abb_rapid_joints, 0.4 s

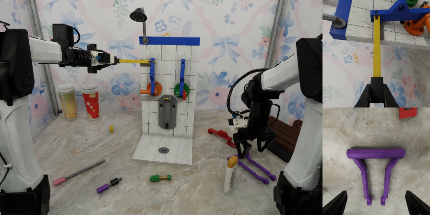R joints -3 90 58 -58 0 -27, 261 -316 62, -1 0 -100, 41 -91 0, 88. L joints 2 97 86 -6 56 94, 472 184 340, 56 -81 -17, -24 4 -97, 18. Camera -317 18 484, 92 -2 -40, -2 -100 1
T_ROB_R: MoveAbsJ [-3.2,90.4,58.5,-58.0,0.3,-26.7], vmax, fine, tool0;
T_ROB_R: g_MoveTo 88.1;
T_ROB_L: MoveAbsJ [2.1,97.1,85.8,-5.7,56.1,94.3], vmax, fine, tool0;
T_ROB_L: g_MoveTo 17.7;

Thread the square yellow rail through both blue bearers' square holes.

T_ROB_R: g_MoveTo 88.8;
T_ROB_L: MoveAbsJ [0.7,97.2,85.7,-4.6,53.1,93.3], vmax, fine, tool0;
T_ROB_L: g_MoveTo 3.0;
